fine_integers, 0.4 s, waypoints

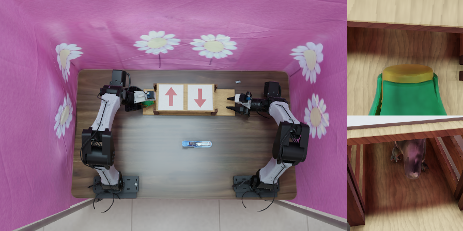R 354 -194 65, 15 92 -37, 99 -17 0, 36. L 364 191 58, 5 -52 -85, -100 -5 -2, 45. Camera 82 57 1314, 17 0 -99, 0 -100 0
35402,-19417,6498,-16300,-13766,-10988,3647,36397,19070,5762,19679,-18741,5778,4462

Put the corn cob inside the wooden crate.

35377,-19444,6478,-16319,-13672,-10906,3622,36197,17046,4323,19302,-18310,5901,0
